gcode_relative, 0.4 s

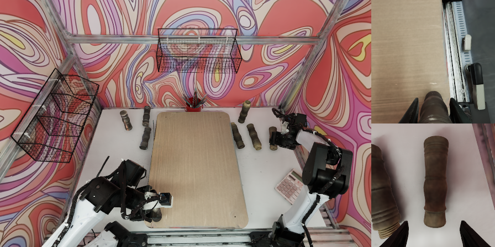R 430 -425 65, 44 -3 -90, -24 -97 -9, 67. L 78 148 191, -5 -59 -80, -100 7 2, 37. Camera -112 61 894, 63 -2 -78, -2 -100 1

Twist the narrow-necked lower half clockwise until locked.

T1 G91 G1 X0.0 Y0.0 Z0.0 A0.0 B0.0 C0.0 S66.0
T2 G91 G1 X0.4 Y-0.9 Z-3.2 A0.4 B0.0 C0.0 S33.7
